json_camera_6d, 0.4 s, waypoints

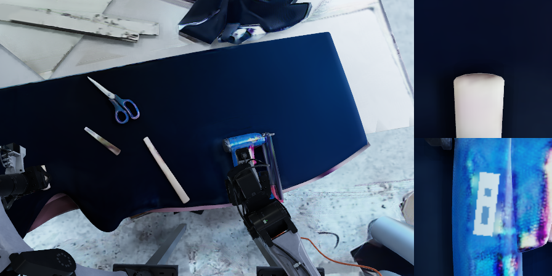R 107 117 781, -4 -23 97, 98 -20 -1, 69. L -508 129 821, 1 6 100, 93 -36 1, 55. Camera 931, -3 -16 -99
{"right": {"position": [0.107, 0.117, 0.781], "rotation": [-0.202, -0.952, -0.229, 0.979, -0.205, -0.011], "gripper": 0.069}, "left": {"position": [-0.508, 0.129, 0.821], "rotation": [-0.358, -0.932, 0.064, 0.934, -0.358, 0.009], "gripper": 0.055}}

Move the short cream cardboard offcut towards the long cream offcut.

{"right": {"position": [0.109, 0.115, 0.806], "rotation": [-0.205, -0.946, -0.250, 0.978, -0.210, -0.005], "gripper": 0.068}, "left": {"position": [-0.512, 0.128, 0.840], "rotation": [-0.350, -0.936, 0.037, 0.937, -0.349, 0.018], "gripper": 0.054}}
